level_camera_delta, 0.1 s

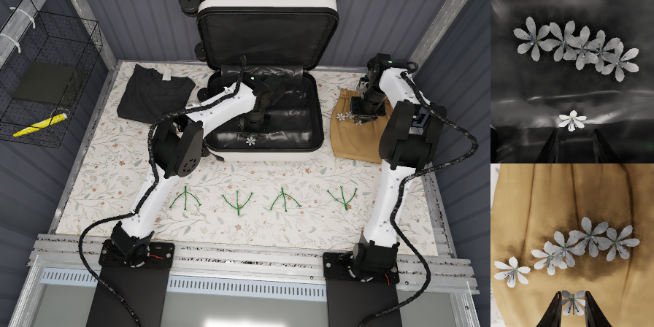R 387 815 599, 2 99 10, 100 -2 -6, 22. L 24 803 527, -1 99 11, 100 2 -7, 34. Camera 862, 0 88 47, 100 0 0

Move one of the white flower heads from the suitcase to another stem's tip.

R500500500500500500497 L499505498498500501501
